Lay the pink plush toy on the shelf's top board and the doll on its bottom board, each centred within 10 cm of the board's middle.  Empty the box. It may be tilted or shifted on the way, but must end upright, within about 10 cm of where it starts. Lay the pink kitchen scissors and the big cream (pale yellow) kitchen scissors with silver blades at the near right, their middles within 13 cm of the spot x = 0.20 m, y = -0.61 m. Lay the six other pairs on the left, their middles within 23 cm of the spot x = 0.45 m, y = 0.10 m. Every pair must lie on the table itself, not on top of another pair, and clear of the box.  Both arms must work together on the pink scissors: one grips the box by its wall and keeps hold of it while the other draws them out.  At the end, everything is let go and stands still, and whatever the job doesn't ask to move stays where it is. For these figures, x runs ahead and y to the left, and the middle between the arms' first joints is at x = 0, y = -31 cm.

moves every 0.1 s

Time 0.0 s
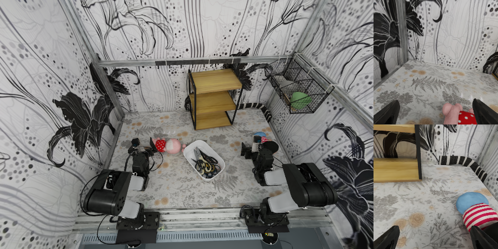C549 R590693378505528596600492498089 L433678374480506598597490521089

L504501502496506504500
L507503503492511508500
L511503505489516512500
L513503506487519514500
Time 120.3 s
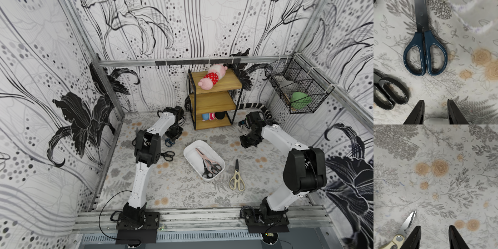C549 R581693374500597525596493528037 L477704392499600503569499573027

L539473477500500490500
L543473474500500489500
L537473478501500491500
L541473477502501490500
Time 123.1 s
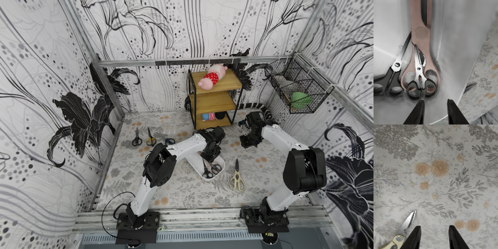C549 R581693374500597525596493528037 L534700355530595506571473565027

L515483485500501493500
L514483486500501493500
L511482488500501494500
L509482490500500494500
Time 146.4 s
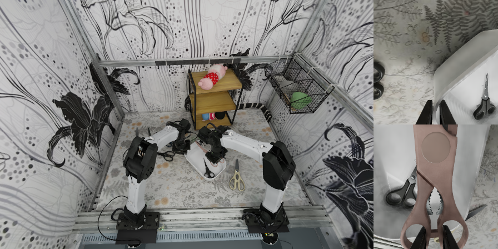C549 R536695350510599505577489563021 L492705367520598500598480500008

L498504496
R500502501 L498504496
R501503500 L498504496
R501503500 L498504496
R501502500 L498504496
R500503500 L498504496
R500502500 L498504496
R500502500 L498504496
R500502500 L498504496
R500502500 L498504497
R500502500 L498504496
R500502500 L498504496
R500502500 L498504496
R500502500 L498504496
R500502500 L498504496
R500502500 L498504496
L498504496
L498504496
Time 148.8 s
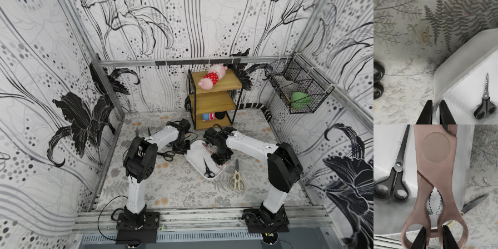C549 R545697347512599501582490557021 L492705367520598500598480500008

R528489487502512505490 L498504497
R530494485501512505490 L498504496
R540499481499514504490 L498504496
R529497486500511503490 L498504496
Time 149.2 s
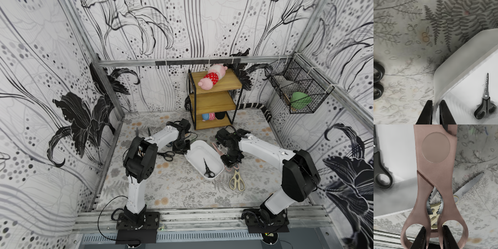C549 R556696343509600499589492546021 L492705367520598500598480500008

R525500488501509503490 L498504496
R527506486500508503490 L498504496
R536512482500509503490 L498504496
R528507488501507503490 L498504497
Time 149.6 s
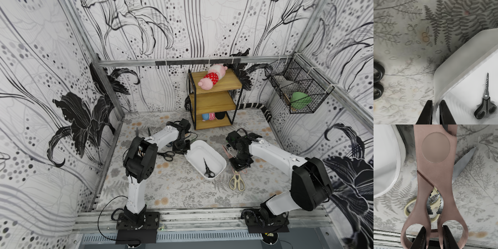C549 R566699337508600496593494535021 L492705367520598500598480500008

R524508490502505503490 L498504497
R525511492502503503490 L498504496
R533517488501505503490 L498504496
R525512490502503502490 L498504497
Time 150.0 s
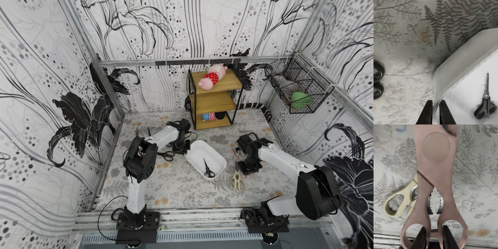C549 R576703333506600495596495527021 L492705367520598500598480500008

R523512491502502503490 L498504497
R525514492503502503490 L498504497
R533518489502503502490 L498504497
R524513491 L498504496
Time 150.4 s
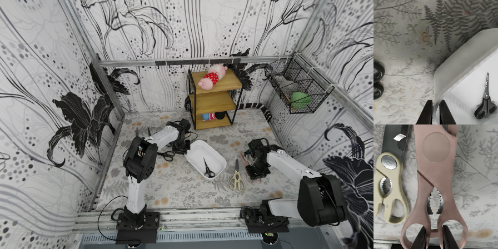C549 R586708329504600493598498520021 L492705367520598500598480500008

R516519495503499501490 L498504497
R512527499504498502490 L498504496
R508530500503498501490 L498504497
R504527502503498501490 L498504497
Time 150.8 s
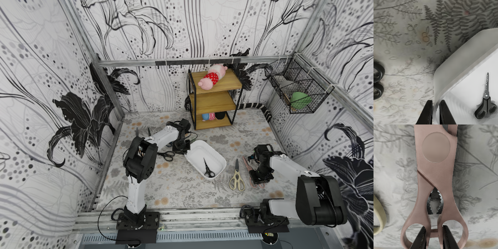C549 R590716326503600493598498518021 L492705367520598500598480500008

R499516506504497501490 L498504497499500501519
R498508507504498501490 L498504497499500501519
R498503503503498500490 L498504497499500501515
R499503500
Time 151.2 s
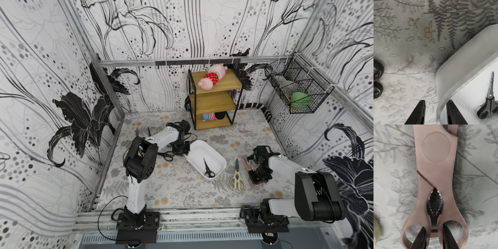C549 R590719328503600496598498520021 L492707366519598498598481500025

R499502499 L500498502
R499502498 L500498502
R499501498 L498485502
R499501498 L495471501
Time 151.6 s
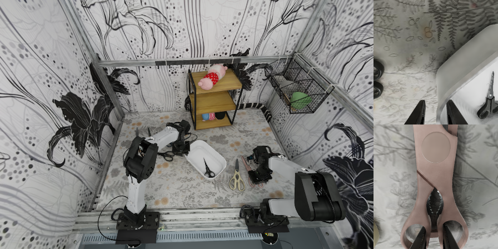C549 R590719328503600497598498520021 L491706366519598498598481500025

R499500498500499500514 L500461500
R499500498499499500513 L505455499
R499492499499499500511 L519461495501498500500
R499485499 L530469490501497500500
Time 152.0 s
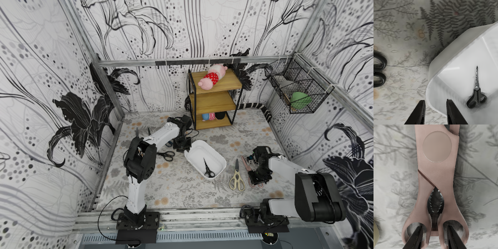C549 R590719328503600497598498520033 L495697367519598498598481500025

R500478500 L540477487501496500500
R500480502 L528486490500496501500
R500478502 L526494496500491501500
R500477499 L527501500499487502500
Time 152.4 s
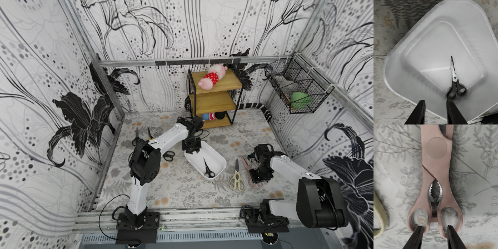C549 R590714328503600498598498521033 L507693362521598499598479501025

R499474499 L532504502500485502500
R499477500 L529501501501488501500
R500476498 L523499495501489501500
R500476497 L516497495502489501500
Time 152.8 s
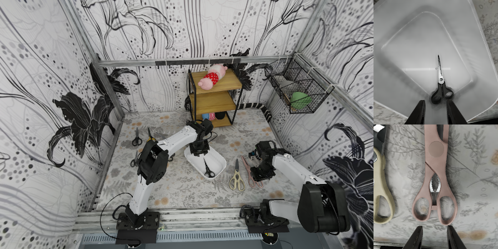C549 R590708328503600498598498521033 L517696359519598500597481512025

R500475498 L514496495503490500500
R500477499 L513496496504491500500
R500481498 L511497497503493500500
R500484498 L507497498503494500500
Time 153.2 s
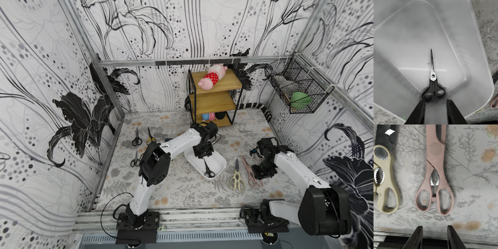C549 R590702328503600497598498521033 L521695356519598502596481519025

R500485498 L504498499503494500500
R500485499 L504498499503495500500
R500485500 L504497498503496500500
R500485501 L505495498503496500500
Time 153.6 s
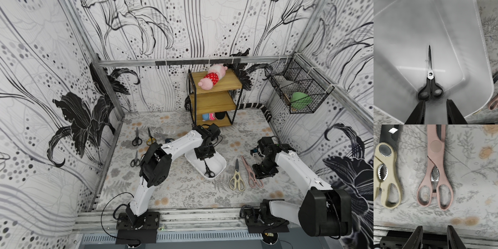C549 R590699328503600497598498521033 L523696354519598502596481522025

R500488501 L502495499503497500500
R500490501 L500494501503498500500
R500492500 L498494503503498500500
R500493501 L498494504503499500500
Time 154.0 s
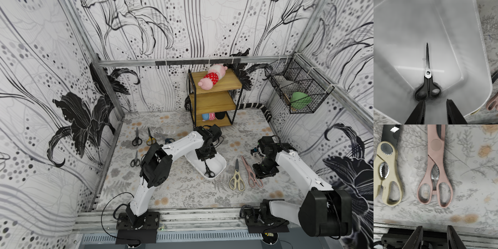C549 R590698328503600496598498521033 L524697354519598503595481524025

R500493502 L498494503
R500493502 L498494503
R500494502 L498494503
R500497501 L498493502
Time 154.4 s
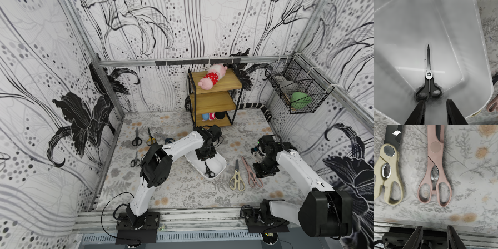C549 R590697328503600497598498521033 L524697354518598504595481524025

L499493501
L499494501
L500495501
hold
